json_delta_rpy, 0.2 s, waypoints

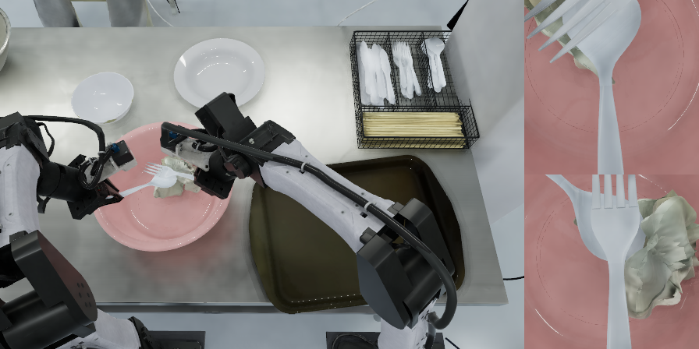R 319 131 142, 16 56 -81, 95 -30 -2, 11. L 288 296 129, 18 -42 -89, -86 -50 6, 13. Camera -15 4 846, 44 1 -90, 1 -100 -1

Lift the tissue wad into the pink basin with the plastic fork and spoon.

{"right": {"position": {"x": 11.3, "y": -2.9, "z": -3.7}, "rotation": {"roll": -0.6, "pitch": 0.4, "yaw": -4.9}, "grip": 0.48}, "left": {"position": {"x": 10.2, "y": 0.3, "z": 4.1}, "rotation": {"roll": -2.6, "pitch": -3.5, "yaw": -0.1}, "grip": 0.48}}
